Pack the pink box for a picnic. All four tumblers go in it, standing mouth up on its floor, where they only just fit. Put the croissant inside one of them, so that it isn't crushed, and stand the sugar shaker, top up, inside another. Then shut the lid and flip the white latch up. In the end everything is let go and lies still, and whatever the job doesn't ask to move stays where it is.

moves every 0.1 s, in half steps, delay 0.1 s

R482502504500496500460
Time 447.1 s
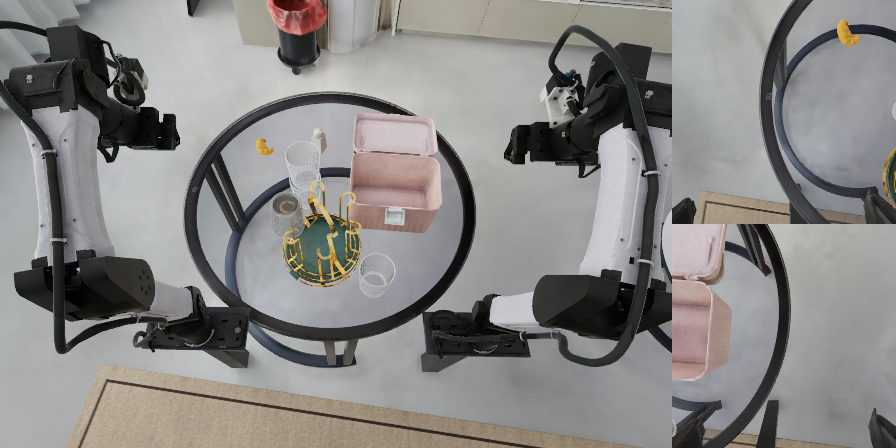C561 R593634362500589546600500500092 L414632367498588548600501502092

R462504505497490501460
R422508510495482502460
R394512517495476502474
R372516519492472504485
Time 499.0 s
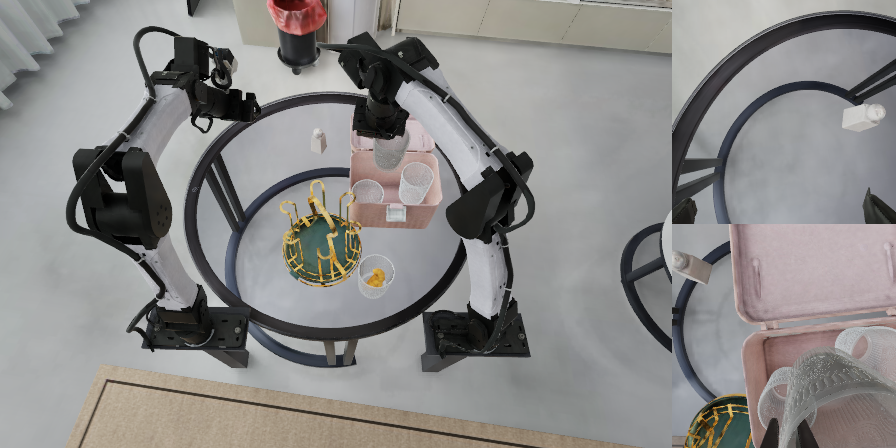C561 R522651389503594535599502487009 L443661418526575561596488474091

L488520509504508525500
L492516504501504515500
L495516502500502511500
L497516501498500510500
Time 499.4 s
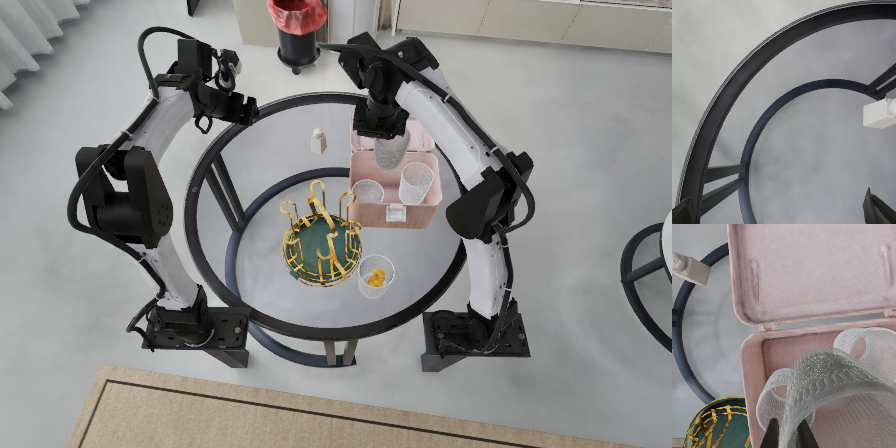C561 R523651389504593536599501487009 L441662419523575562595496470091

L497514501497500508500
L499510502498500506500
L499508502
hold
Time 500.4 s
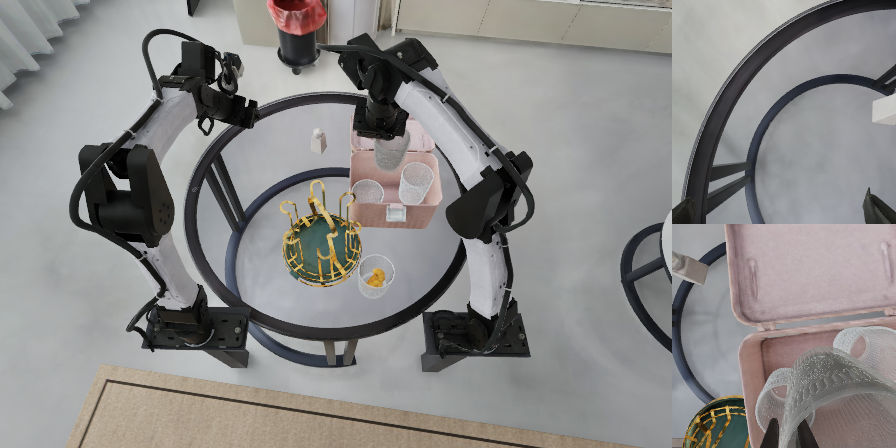C561 R523652389504594534599501486009 L441664419520576561595499470091

R494536521483502511493
R492542516486500510493
R491548514486498508493
R493538508494496506493
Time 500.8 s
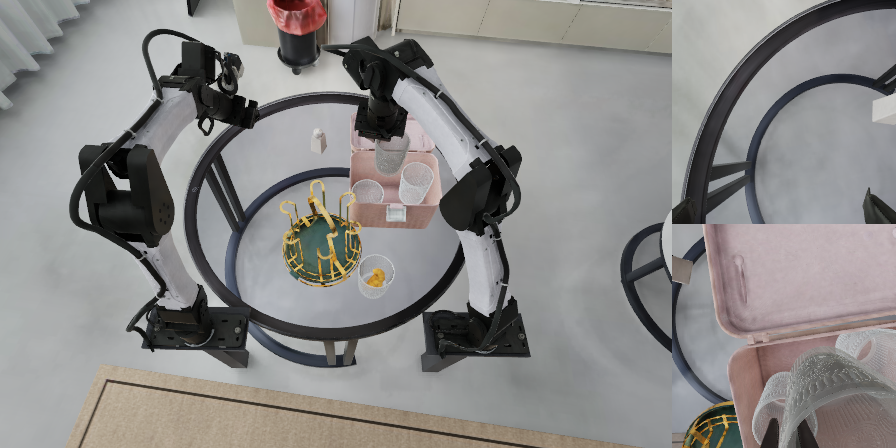C561 R524659393503596528598502482009 L441664419520576561595499470091

R497530503494496504493
R497532497492494504493
R497532497492494504493
R494542487493494502493
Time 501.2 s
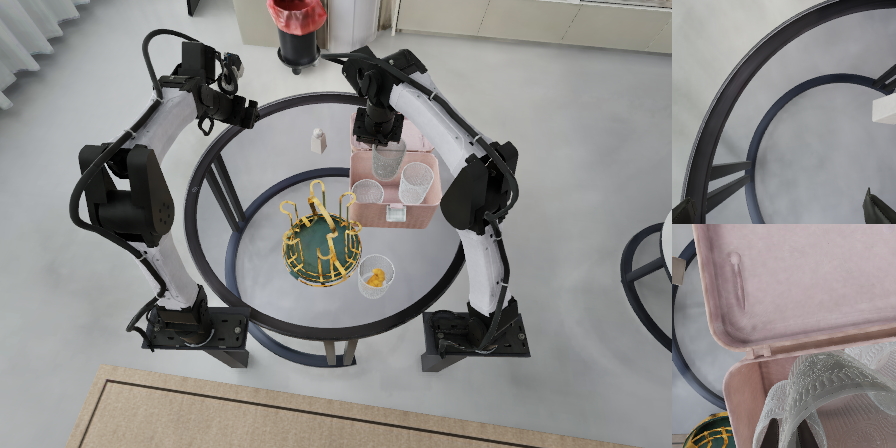C561 R523666394503597525598502482008 L441664419520577561595499470091

R490546479495494502493
R494546476499494504493
R498534476502496507493
R499522478504496508493
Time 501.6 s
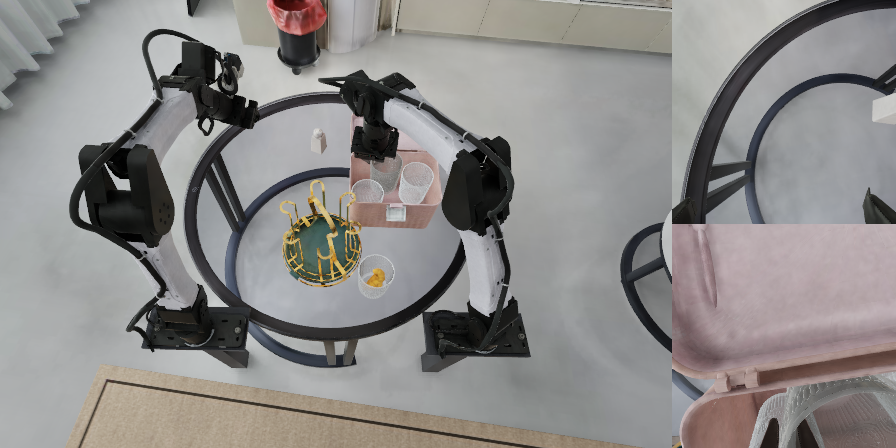C561 R524682393505598521598499482008 L441664419520577561595499470091

R498518482504496508493
R495512485502496507493
R495506485502496507493
R494502487502496507493
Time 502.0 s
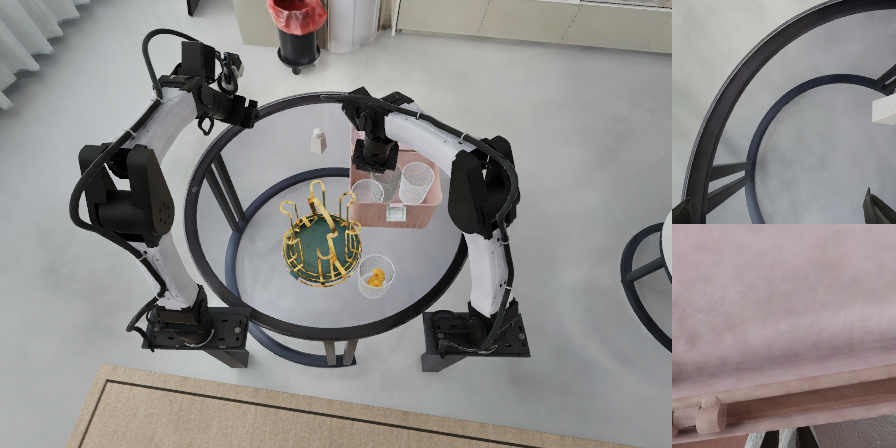C561 R524688392504597522598500482008 L441664419520576561595499470091

R494510487
R498510493
R499510502495498502493
R497510501493498502514
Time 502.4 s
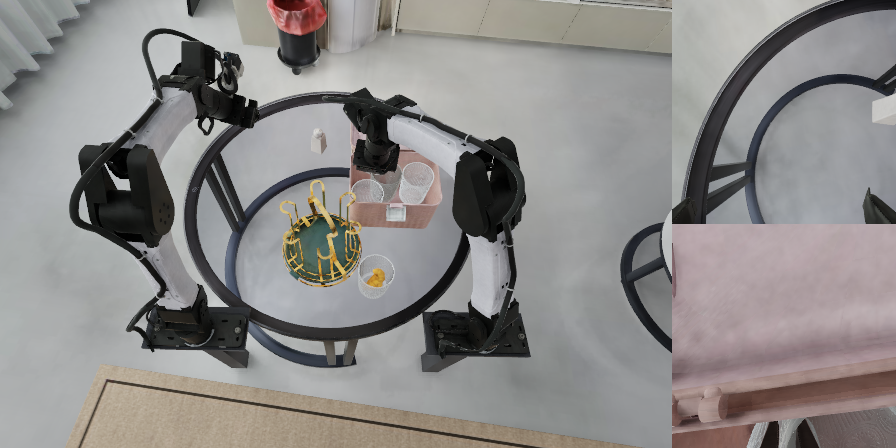C561 R524687392503597525598502482008 L441664419520576561595499470091

R494510498493496502511
R494508500495496502508
R494508500495496502500
R494508498495496502500
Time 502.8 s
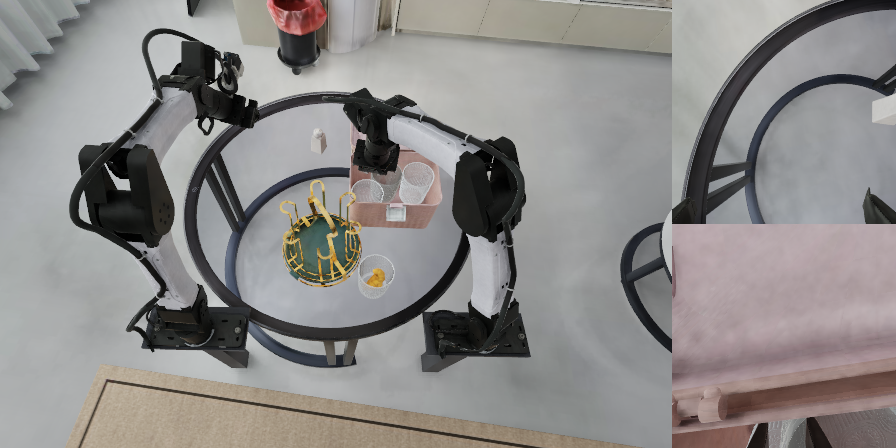C561 R524687392503597525598502482019 L441664419520576561595499470091

R494508498495496502500
R494478500502496507500
R493446502509496510500
R499426491513498511500
R506408483517498512500
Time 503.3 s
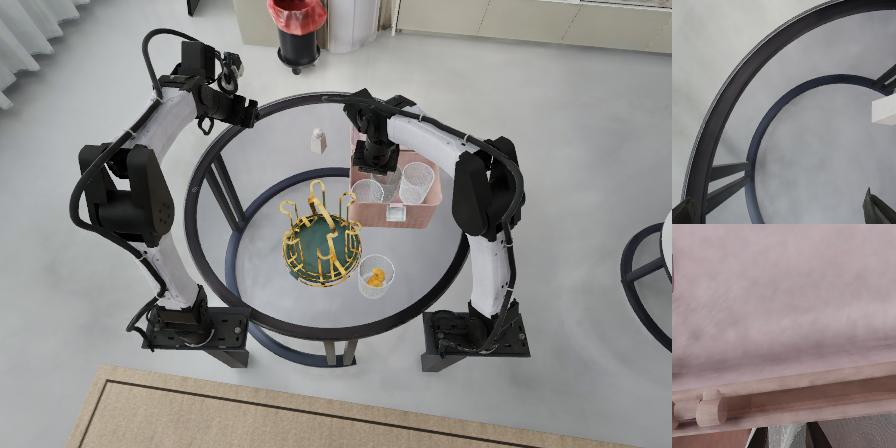C561 R524687392502597524599502483019 L441664419520576561595499470091

R507396458515492512500
R509404433511488506500
R512420396503478499500
R511430370498472493500
